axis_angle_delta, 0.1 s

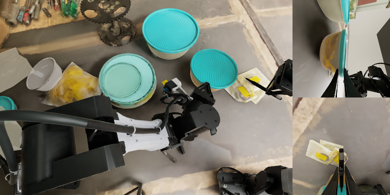R 284 -380 92, 0 6 -100, -89 45 2, 12. L 289 -175 91, 87 -45 -22, 16 -16 97, 10. Camera 56 -3 551, 38 4 -93, 5 -100 -2

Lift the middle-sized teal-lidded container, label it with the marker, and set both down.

right position: 0.0 0.0 0.0; gripper: 0.0
left position: -0.1 -0.5 3.1; rotation: -0.86 -0.44 -0.28 3.1; gripper: 0.0
